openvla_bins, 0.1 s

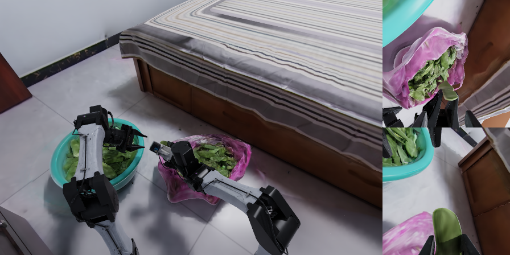R -96 78 817, -48 -37 79, 52 -85 -8, 28. L -196 56 794, 70 20 69, 24 -97 4, 40. Camera 890, 0 -67 -75

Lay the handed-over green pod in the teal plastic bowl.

127 127 128 130 127 129 71 130 128 128 129 129 129 108
